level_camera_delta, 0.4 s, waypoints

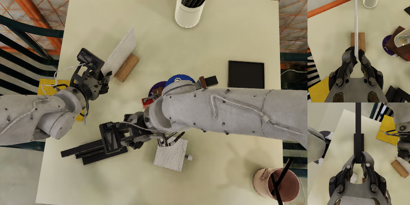R -96 756 78, -67 71 -21, -29 1 96, 17. L -149 822 290, 47 56 69, 83 0 -56, 3. Camera 915, 0 97 23, 100 0 0

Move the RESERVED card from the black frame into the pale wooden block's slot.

R500500500500500500483 L500511500500500500497
